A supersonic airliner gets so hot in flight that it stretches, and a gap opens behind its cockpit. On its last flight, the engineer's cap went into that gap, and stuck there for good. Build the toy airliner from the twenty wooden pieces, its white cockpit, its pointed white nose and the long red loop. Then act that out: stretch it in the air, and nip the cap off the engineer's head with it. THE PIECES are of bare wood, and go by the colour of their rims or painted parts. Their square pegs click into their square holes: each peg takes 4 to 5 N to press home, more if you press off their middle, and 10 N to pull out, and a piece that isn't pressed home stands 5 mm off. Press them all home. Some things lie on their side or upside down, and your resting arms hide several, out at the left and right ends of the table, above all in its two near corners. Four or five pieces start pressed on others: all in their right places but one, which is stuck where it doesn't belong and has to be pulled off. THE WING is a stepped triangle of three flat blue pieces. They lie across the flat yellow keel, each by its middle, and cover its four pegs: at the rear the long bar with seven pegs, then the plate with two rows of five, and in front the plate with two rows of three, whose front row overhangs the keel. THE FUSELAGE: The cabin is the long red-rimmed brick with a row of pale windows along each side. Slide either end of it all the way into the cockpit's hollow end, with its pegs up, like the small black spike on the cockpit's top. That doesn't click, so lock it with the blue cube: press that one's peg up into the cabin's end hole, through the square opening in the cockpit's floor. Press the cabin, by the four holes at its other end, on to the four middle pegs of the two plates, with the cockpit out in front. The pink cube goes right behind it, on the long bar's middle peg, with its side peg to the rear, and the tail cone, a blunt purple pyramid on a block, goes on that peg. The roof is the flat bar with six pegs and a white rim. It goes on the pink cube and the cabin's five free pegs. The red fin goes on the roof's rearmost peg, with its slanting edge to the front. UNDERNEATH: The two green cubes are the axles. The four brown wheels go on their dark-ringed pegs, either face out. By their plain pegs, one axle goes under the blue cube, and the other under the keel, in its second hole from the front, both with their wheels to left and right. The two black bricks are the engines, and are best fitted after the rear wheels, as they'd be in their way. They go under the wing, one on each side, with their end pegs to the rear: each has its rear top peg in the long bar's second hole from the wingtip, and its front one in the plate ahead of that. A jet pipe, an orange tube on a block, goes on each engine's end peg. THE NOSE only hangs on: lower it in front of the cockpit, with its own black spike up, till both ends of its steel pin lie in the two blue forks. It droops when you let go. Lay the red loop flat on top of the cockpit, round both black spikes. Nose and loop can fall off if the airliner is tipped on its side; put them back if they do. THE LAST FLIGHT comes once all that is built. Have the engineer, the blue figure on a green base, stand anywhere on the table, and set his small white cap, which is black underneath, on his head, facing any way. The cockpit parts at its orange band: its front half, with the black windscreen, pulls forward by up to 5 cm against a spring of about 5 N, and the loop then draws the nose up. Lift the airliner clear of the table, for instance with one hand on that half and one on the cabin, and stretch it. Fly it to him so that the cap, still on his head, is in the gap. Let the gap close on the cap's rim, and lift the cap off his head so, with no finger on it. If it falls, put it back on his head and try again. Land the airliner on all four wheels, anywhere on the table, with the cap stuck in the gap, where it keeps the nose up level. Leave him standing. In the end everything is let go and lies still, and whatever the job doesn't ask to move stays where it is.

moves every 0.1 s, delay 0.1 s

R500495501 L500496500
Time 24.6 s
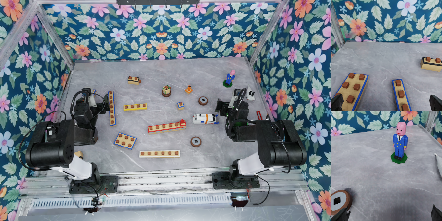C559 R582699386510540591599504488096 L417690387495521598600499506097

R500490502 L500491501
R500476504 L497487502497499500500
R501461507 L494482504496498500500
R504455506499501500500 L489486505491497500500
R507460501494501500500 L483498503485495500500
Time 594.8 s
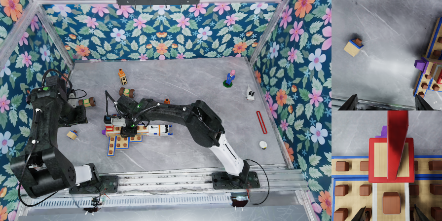C559 R450709347452587499497500600056 L408682344497599513598500520064

R493507501
R493505501
R493505501
R494506500
R494505500
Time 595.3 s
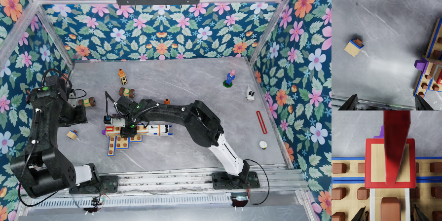C559 R450711347451587499497500600056 L408682344497599513598500520064

R495505500
R496504500
R496504500
R496504499
R496504499
R496504499
R496504499
R496504499
R497504499
R498503499
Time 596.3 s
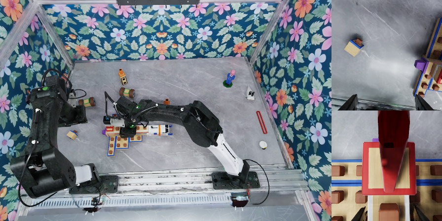C559 R449711347451587499497500600056 L408682344497599513598500520064

hold
hold
hold
R500501499500500500460
R500501499500500500460
R501501500500500499463
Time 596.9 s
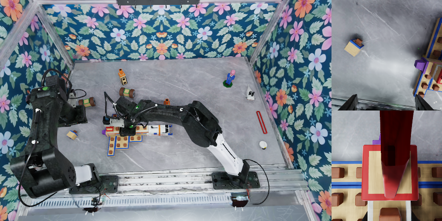C559 R448712347451587499497500600035 L408682344497599513598500520064

R501501500500500499469
R501500500500500499469
R501501500500500499469
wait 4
R500499500
R500498500501500500490
R499497501
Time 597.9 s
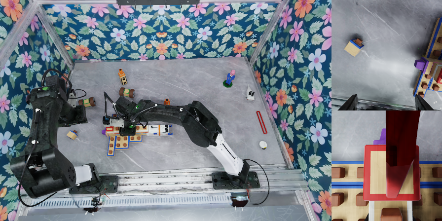C559 R448712347451587498497500600032 L408681344497599513598500520064

R499496501501500501490
R499495501
R498494501
R498493501502500502490
R497492502502500503490
R497491502502500503490
R496489502502500503490
R496488502502500504490
R495487502502500504490
R495486503502500504490
R494485503503500505490
R494484503503500505490
R493483503503500505490
R493482503503500505490
R492480504503500506490
R492479504503500506490
R492478504503500506490
R491477504504500507490
R491476505504500507490
R490476505504500507490
R491476504504500507490
R491476504504500507490
R491476505504500507490
R491476504504500507490
R491476505504500507490
R491476505504500507490
R490476504504500507490
R489461505505500509490 L496504501499502500489
R487446507506500512490 L493507502499504500489
R487445507506500512490 L494508502498505500494
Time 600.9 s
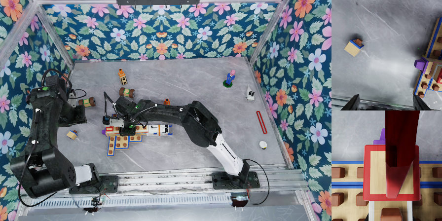C559 R448712347451587498497500600032 L408681344497599514598500520057

R487433509505501513490 L488514503497509501500
R487422512505502515490 L485519503496514502500
R488425512505502515490 L487517502496512501500
R494421514502506516490 L483523500494517502500
R497428512502505515490 L488519498495513501500
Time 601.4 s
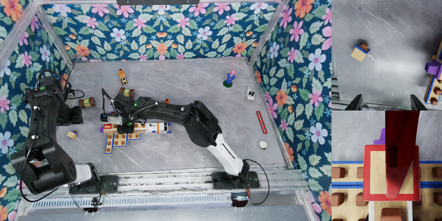C559 R447707348450586499497500600032 L404684345496599513599503511054

R501421514500507515490 L481525497493517502500
R499424515502506515490 L487520497494514501500
R497428514503505515490 L491517497495511501500
R505431516499509515490 L489521497495515500500
R514433518494513514490 L482527496494520500500
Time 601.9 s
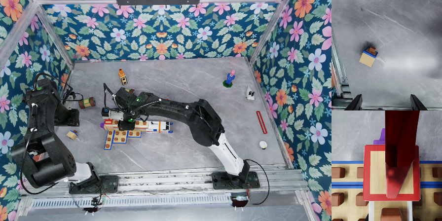C559 R449701350449586499504504600032 L398688345495599509600506496054

R521430521490518515490 L476534496492524500500
R527429524489521515490 L474536497491527499500
R528430523488522515490 L476535498492528499500
R527432519487521515490 L476535498493528498500
R525434515487520515490 L484531498496525498500
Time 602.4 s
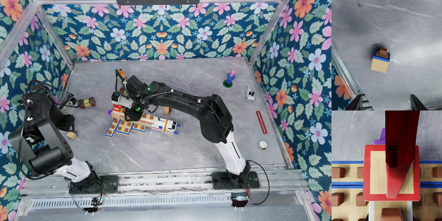C559 R458692358445584500527518595032 L388697344496600503596505472054

R526435512486520515490 L491528498497521497500
R526436511486520515490 L497524497498515497500
R527436512486520515490 L500522497498510497500
R526432515487519516490 L502521495498506497500
R524428516488519517490 L504519495497504496500
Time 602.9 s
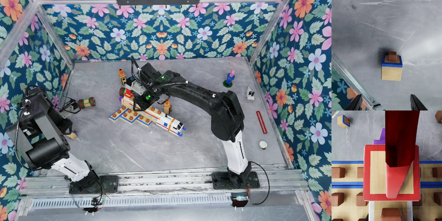C559 R469683366441581500550536579032 L384704345496600502589505454054

R516434510493513516490 L504516495497502496500
R516433510493513516490 L504514494497501496500
R518431512493515517490 L504512494497501496500
R523428513491517517490 L505512493497501496500
R517431508495513516490 L505512493497501496500
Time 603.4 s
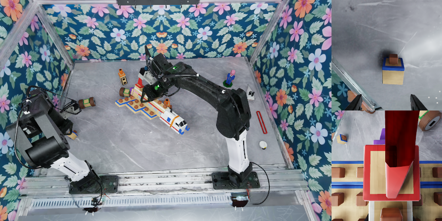C559 R478678373439579499564550558032 L383705346496600502588505453054

R519430510495514516490 L505512493497501496500
R521431508494514516490 L505512492497501496500
R523432507492515516490 L505512492497501496500
R518435503495511516490 L506512492497501496500
R517436503496511515490 L506512492497501496500
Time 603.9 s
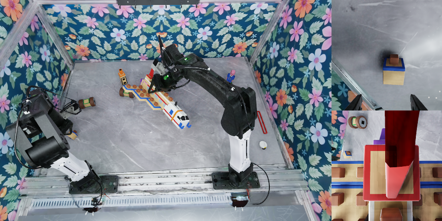C559 R487672380436577502572559536032 L383705346496600503588505453054

R514438500498509515490 L505511492497501496500
R512439498499508515490 L505511493497501496500
R507442495501505514490 L505511493497501496500
R503448494502502513490 L505511493497501496500
R501453495503501512490 L505510493497501496500
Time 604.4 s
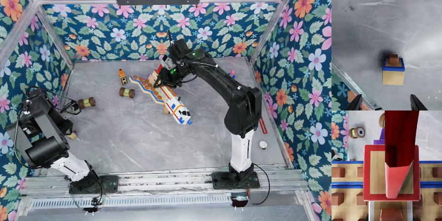C559 R492668383435576503575563521032 L383706346496600503588505453054

R500457496504501511490 L505511493497501496500
R500460498504501511490 L505510493497501496500
R500463499504501510490 L505509494498501496500
R500466500503501510490 L505508495498501497500
R500466499504500510490 L505508495498501497500
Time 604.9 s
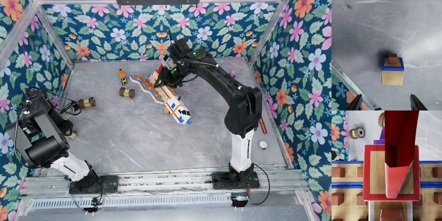C559 R493668383435576503575564518032 L383706345496600502588504452054

R500465499504500510490 L505508495498501497500
R499465498504500510490 L505507496498501497500
R499466498504500510490 L505507495498501497500
R499466498504499510490 L505507496498501497500
R499465498504499510490 L505507496498501497500
R498465498504499510490 L505507495498501497500
R498465498504499510490 L505507496498501497500
R498465498504499510490 L505507496498501497500
R498465498504499510490 L505507495498500497500
R498465498504499510490 L505507495498500497500
R498465499505499510490 L505507495498501497500
R498465499505499510490 L505507495498501497500
R498466499505499509490 L505507496498500497500
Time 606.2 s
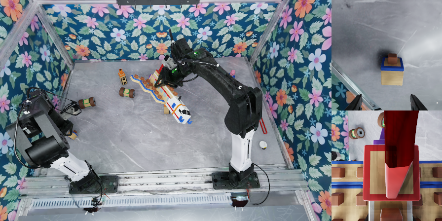C559 R493668383434575502575564517032 L383706345496600502588504452054

R497466499505499509490 L505507495498500497500
R497467498505499509490 L505507495498500497500
R498468498505499509490 L505507496498501497500
R498470498504500508490 L505507495498501497500
R498470498504500508490 L505507495498500497500
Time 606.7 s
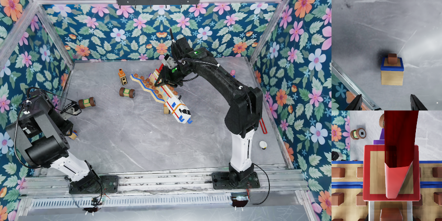C559 R493667383434575503574565517032 L383706345496600502588504452054

R498470498504500508490 L505507495498500497500
R498470498505499508490 L505507496498500497500
R498470498505499508490 L505507496498500497500
R498471498505499508490 L505507496498501497500
R499471499505499507490 L505507496498501497500
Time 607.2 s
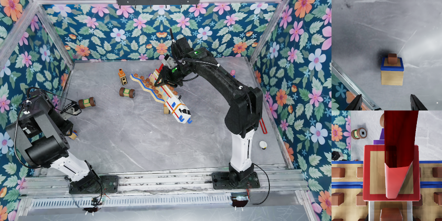C559 R493667383433574502574566517032 L383706345496600502588504452054

R499471499505500507490 L505507495498500497500
R499471499505500507490 L505507495498500497500
R499472499505500507490 L505507496498500497500
R499472499505499507490 L505507495498500497500
R499472499506499507490 L502508496497500497500
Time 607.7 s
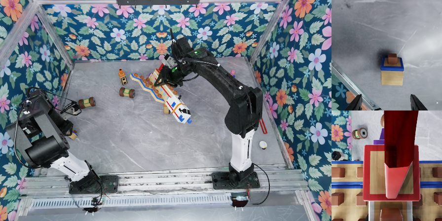C559 R493666383433574502573566516032 L383706345496600502588504452054

R499472499506499507490 L500509497496499498500
R499473499506499506490 L501517495496499498500
R499473498506499506490 L502521494496499498500
R499473498506499506490 L503520494497499498500
R499473499506499506490 L503521493497499498500
R499473499506499506490 L502520495
